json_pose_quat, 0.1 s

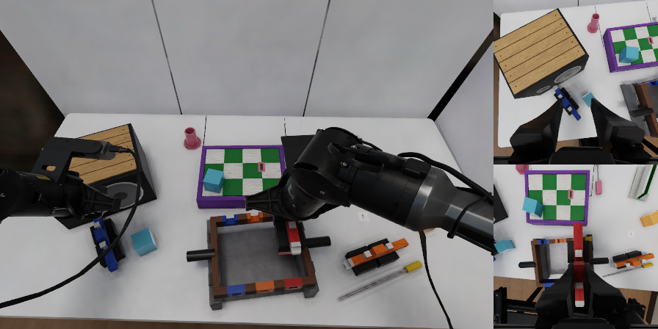R 242 -88 193, 27 4 -96, 8 -100 -2, 16. L 263 272 182, 45 -6 -89, -13 -99 0, 49. Camera 3 -16 637, 61 1 -79, 1 -100 0
{"right": {"position": [0.242, -0.088, 0.193], "rotation": [0.016, -0.990, -0.040, -0.136], "gripper": 0.016}, "left": {"position": [0.263, 0.272, 0.182], "rotation": [0.014, 0.970, -0.062, 0.235], "gripper": 0.049}}

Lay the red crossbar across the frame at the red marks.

{"right": {"position": [0.231, -0.088, 0.168], "rotation": [0.004, -0.990, -0.064, -0.124], "gripper": 0.000}, "left": {"position": [0.263, 0.272, 0.183], "gripper": 0.050}}
